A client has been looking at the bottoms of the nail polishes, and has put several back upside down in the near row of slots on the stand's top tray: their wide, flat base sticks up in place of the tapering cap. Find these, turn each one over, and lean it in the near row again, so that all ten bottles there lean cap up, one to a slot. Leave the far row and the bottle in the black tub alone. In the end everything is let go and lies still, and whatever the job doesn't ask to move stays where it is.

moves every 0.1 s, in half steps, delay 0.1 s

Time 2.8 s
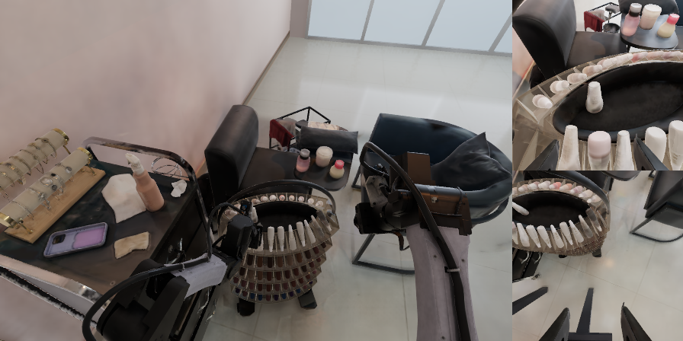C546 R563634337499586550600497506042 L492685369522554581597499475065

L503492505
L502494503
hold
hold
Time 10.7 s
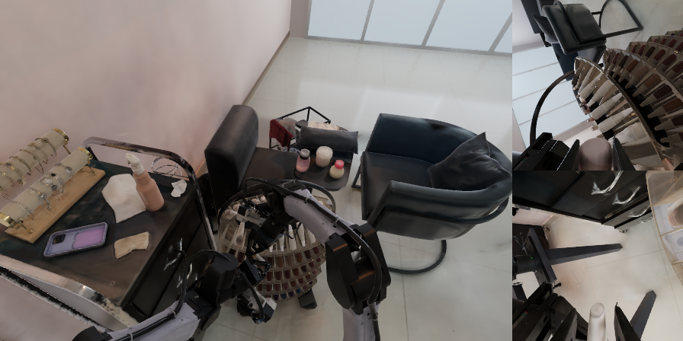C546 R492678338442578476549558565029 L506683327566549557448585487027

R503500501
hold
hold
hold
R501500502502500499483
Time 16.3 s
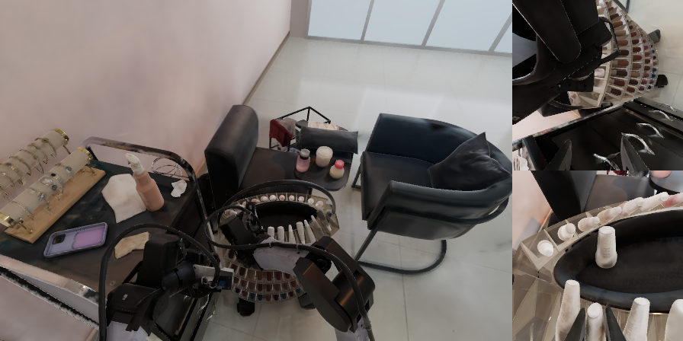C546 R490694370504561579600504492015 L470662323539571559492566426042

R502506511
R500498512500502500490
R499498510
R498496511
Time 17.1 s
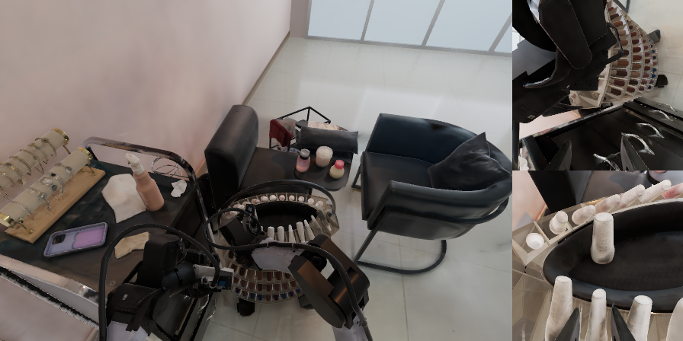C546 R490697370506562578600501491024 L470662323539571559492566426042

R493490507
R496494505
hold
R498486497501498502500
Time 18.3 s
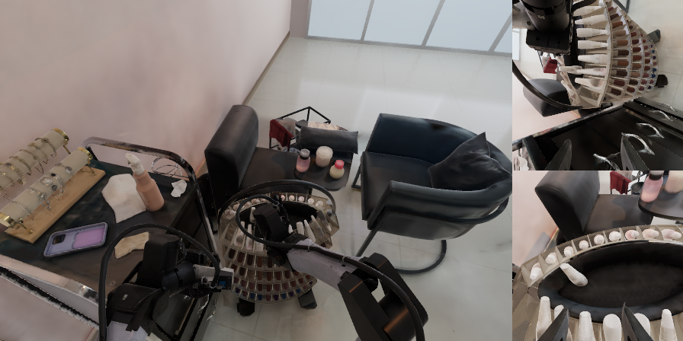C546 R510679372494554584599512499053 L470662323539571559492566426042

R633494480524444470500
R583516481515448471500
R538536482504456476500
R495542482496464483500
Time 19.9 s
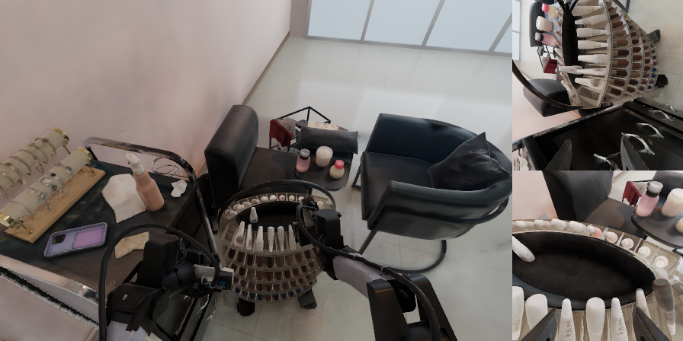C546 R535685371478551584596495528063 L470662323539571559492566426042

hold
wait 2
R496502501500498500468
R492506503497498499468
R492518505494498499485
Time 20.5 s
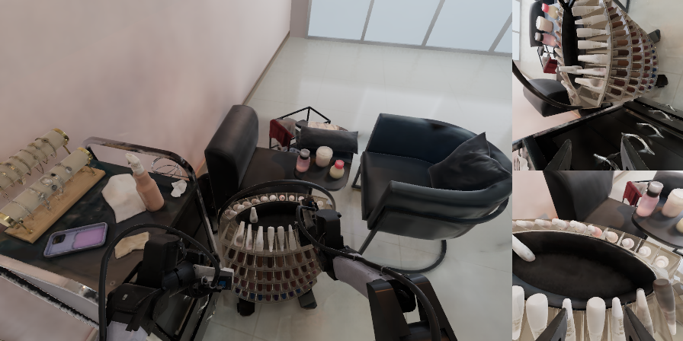C546 R535685371478550584596495528039 L470662323539571559492566426042

R494528509492500498500
R493538512489500498500
R492536517489500498500
R491530520492500498500
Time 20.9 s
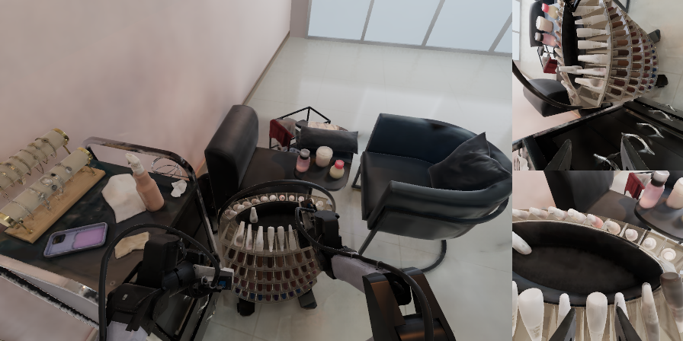C546 R535690370479555581596496528032 L470662323539571559492566426042

R490524525494500499500
R489516524494500499500
R489512524
R491500523
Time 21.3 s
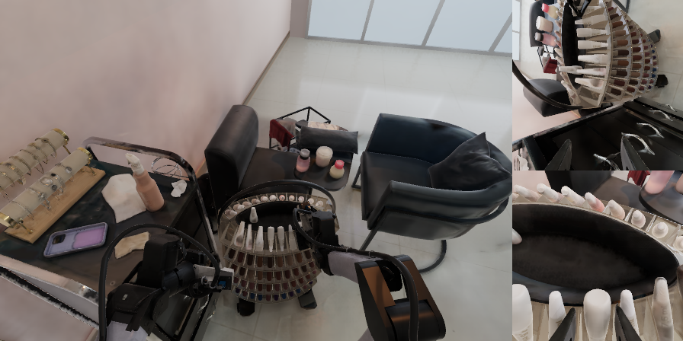C546 R534696371479560578596497528032 L470662323539571559492566426042

R492498517
R493492519
R493490519
R493490519
R493490519
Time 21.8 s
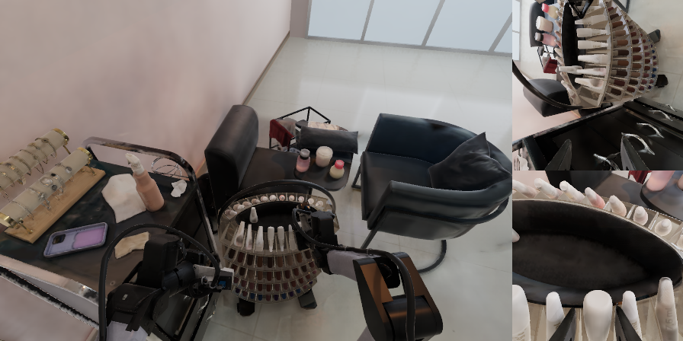C546 R534697372479560577596497528032 L470662323539571559492566426042

R494494513
R497498507
hold
hold
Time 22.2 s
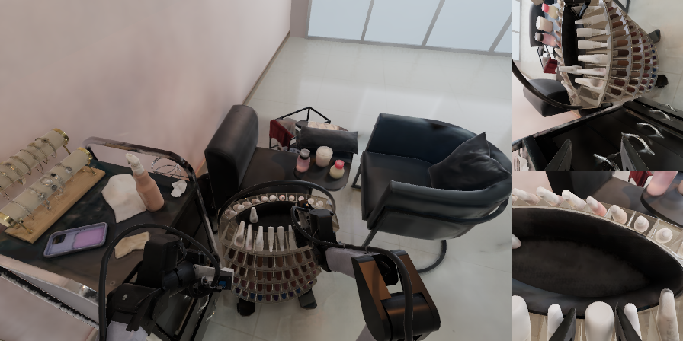C546 R533696373479559577596497529032 L470662323539571559492566426042

hold
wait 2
R500500500500500500483
R500500500500500500483
R500500500500500500492
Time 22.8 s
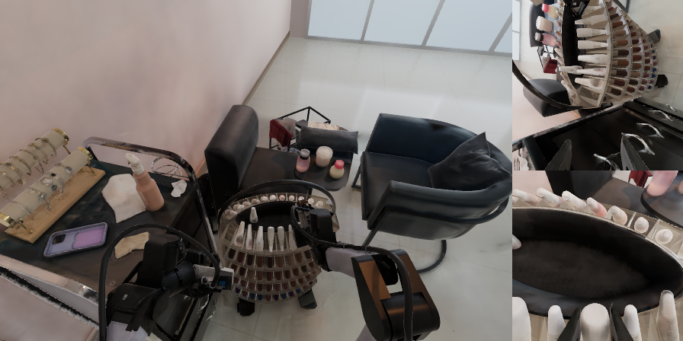C546 R533696374478559578596497529023 L470662323539571559492566426042

R500500500500500500493
R500500500500500500493
hold
R498490501503500501490
R499480503
R498452504511500502504
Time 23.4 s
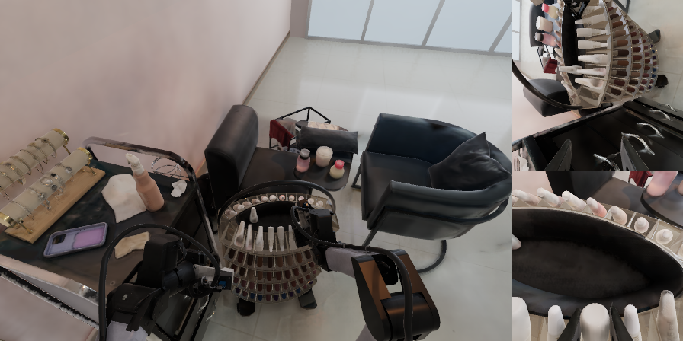C546 R533696374478559578596497529022 L470662323539571559492566426042

R499424506519500504500
R483390497534488497490
R469372485542478487490
R433402455546450461504
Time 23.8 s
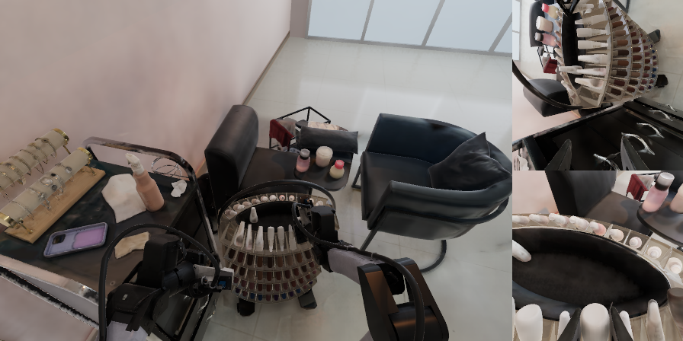C546 R531686374476551582595494531022 L470662323539571559492566426042

R406444430547430436500
R393494405545416416490 L507498503492498495500
R393520398548410405490 L513494506486496493500
R400524394556408403504 L524486518467486483500
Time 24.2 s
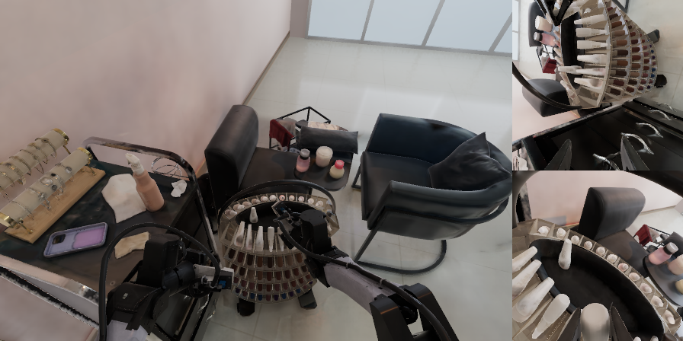C546 R515676364459540582572459556022 L470662324539572558492565424042

R406522389563404406500 L535484528450476478500
R416522385569406412490 L553484544429462472500
R424522383572406417490 L564488554414448470500
R441520395568418429504 L575506561404434474500
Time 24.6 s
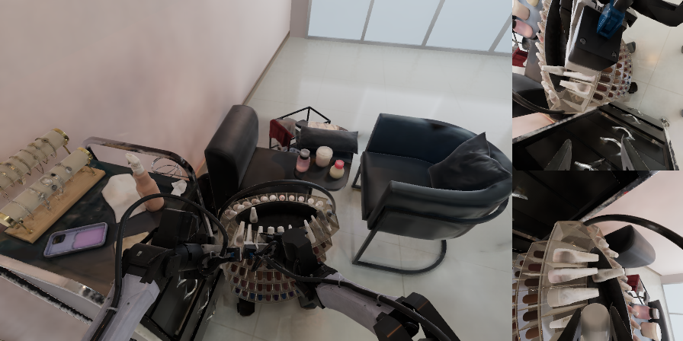C546 R498680347440541569514420559022 L475660329539584537505538408042

R454518408562428441500 L582520564400424482500
R473514434546448458490 L587540556400418493500
R486512449535462470490 L588552550404416503500
R498510468521476481504 L575558535418424510500
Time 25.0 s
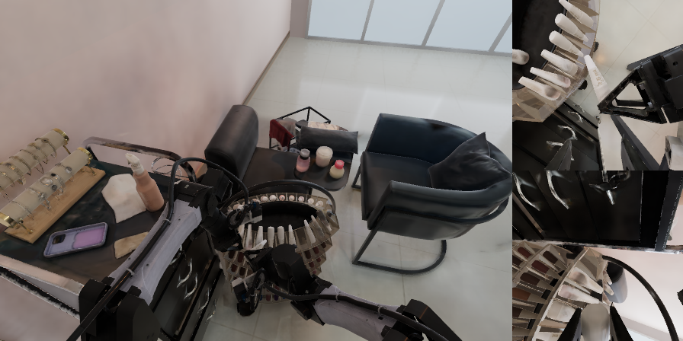C546 R491683335429542557472409532022 L488664341536593499538484409042

R504508476511486491500 L564556525431432514500
R507506481504492495490 L545542511451448513500
R507508481501494497490 L534530509468460509500
R507508481501494497504 L520514501480476506500
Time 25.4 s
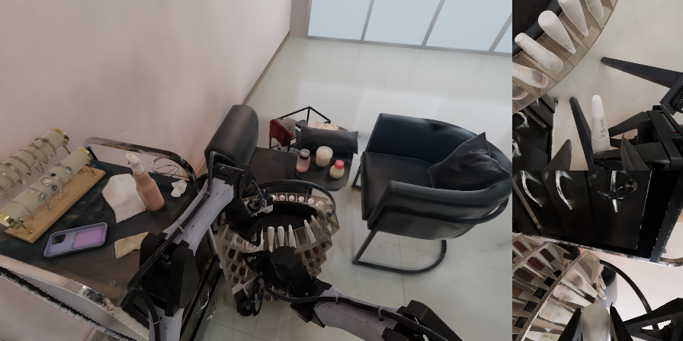C546 R490683334428542556466409524022 L497673346532592477564461434042

R508510483 L513506498488486503500
R506508487499496498490 L509508496494492502500
R503506491 L507510496494496502500
R502504496498498501504 L506510494494496502500
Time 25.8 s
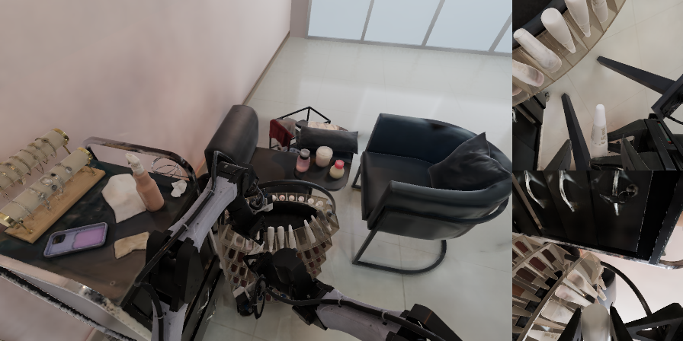C546 R491683332427542554465409523022 L498673347533591475569459441042

R501502497 L506510494
R502502499500500500490 L505510497
L502510496
R502498503500502500504 L501508497
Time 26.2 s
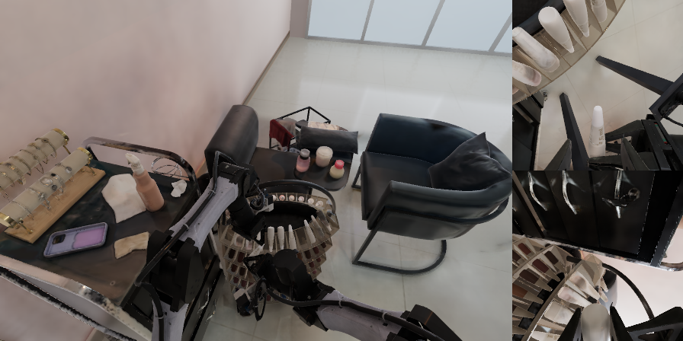C546 R491684331427543553464410523022 L499674346533591474570458443042

R502498503 L499504498
R502498503500502500490
hold
R502500503500502500504
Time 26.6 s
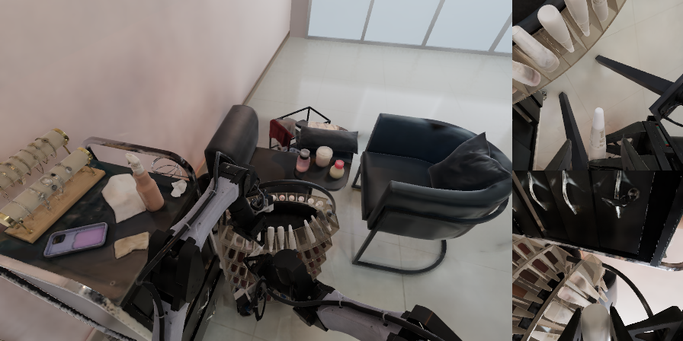C546 R491684331427542553464409523022 L499674346533591474571458443042

R502500503
L505512497
R501500502500502500490 L509520496502502499500
L514530493
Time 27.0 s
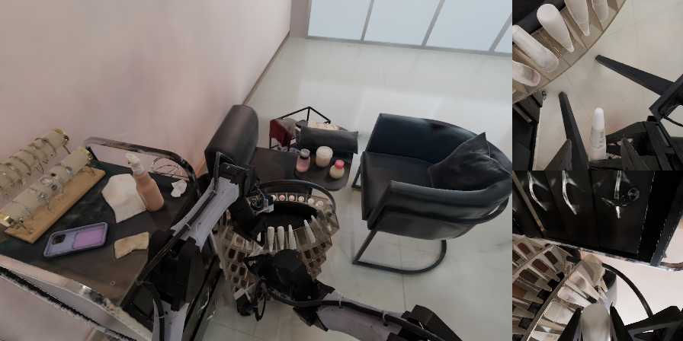C546 R491684331427542553464409523022 L499675346533591473571458443042

R501500502500502500504 L515532490502504499500
L512522490503502498491
L509514492503502498491
R500500500500500500490 L504498495503500498489
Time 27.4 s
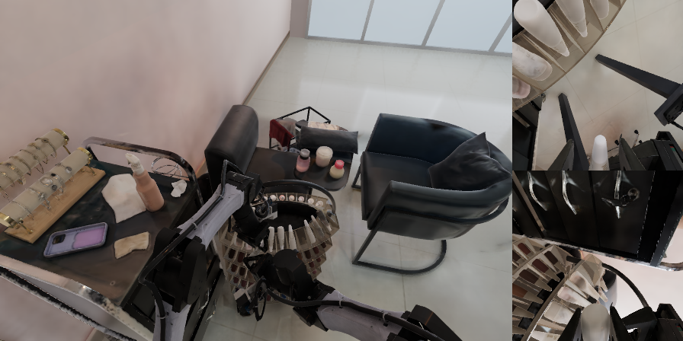C546 R491684331427542553464409523022 L502682345532590472569457442036

R500500500 L502488499505500497493
R500500500500500500504 L501486502505500497500
L501486502506500498500
L501486502506500498500
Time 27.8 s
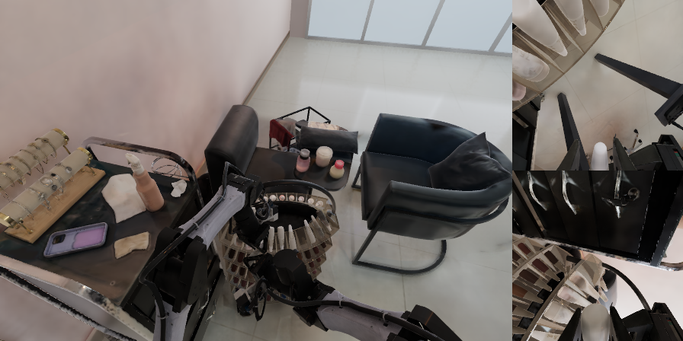C546 R491684331427542553464409523022 L502683344532590471569457442028

R500500500500500500490 L501486502506500498500
R500500500500500500504 L498486501506500498493
L498486501506500498493
L498486501
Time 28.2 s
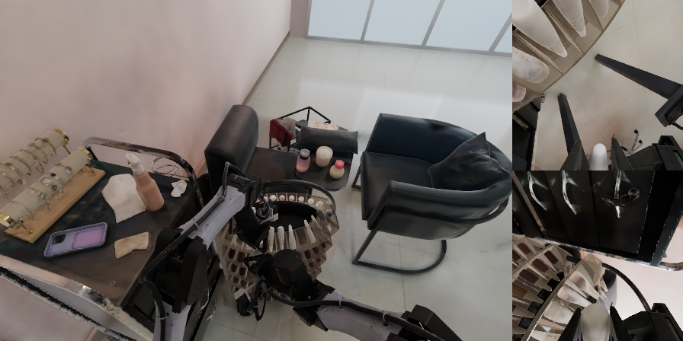C546 R491684331427542553464409523022 L502683344532590472569457442023

R500500500500500500490 L498488501
L498496501
R500500500500500500504
L498502501498500501487
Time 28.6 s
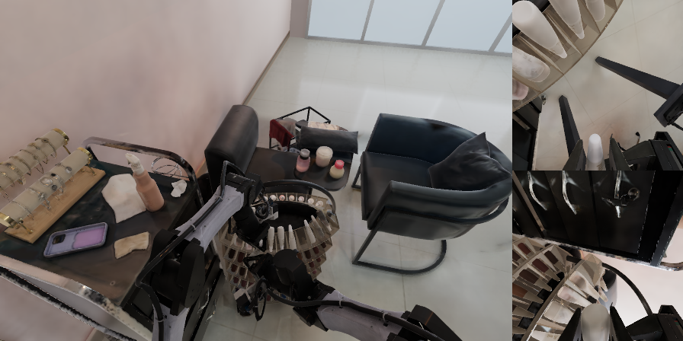C546 R491684331427542553464409523022 L502681344533591474569458441021

L498502501498500501487
L500502500500500500494
L500502500500500500495
L500502500498500501495
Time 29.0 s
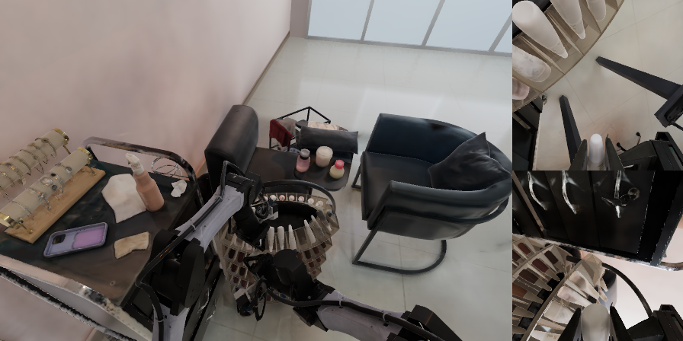C546 R491684331427542553464409523022 L502681345533591474569458441014

hold
hold
R500500500500500500517
R498500501500500500517
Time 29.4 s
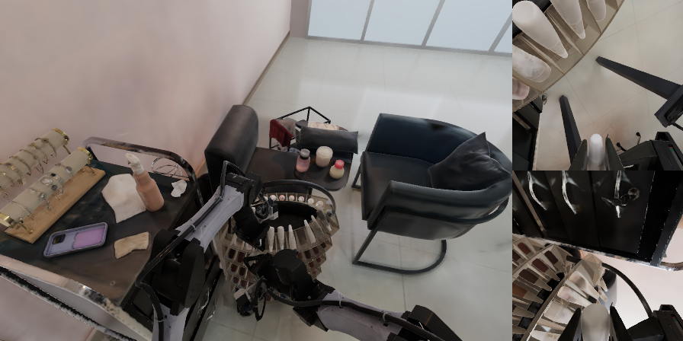C546 R491684331427542553464409523025 L502681345533591474569458441014

R500500500500500500510
hold
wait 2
R508494497
R517488494
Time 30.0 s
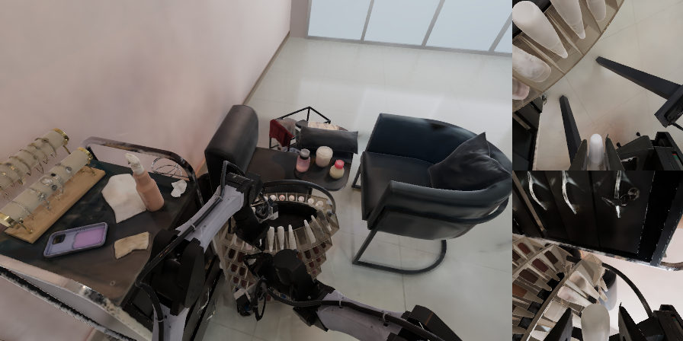C546 R491684331427542553464410523038 L502681345533591474569458441014

R537476480499504503500
R557470470498506504500
R590470465493516514500 L507506503503496505490
R611470466488526522500 L513508508508494512490
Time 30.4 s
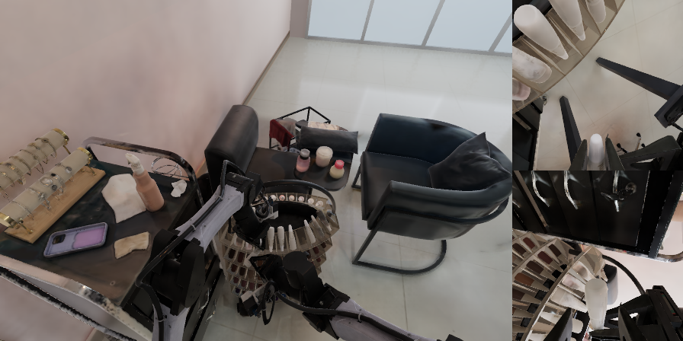C546 R499680328429542556466409525038 L502681345533591475569459441014

R616484462483536533493 L534506519521484525490
R611494461482538538493 L552504535537474535490
R587510465482534538500 L570500552555452540490
R564514470484528534500 L576498565569434543490
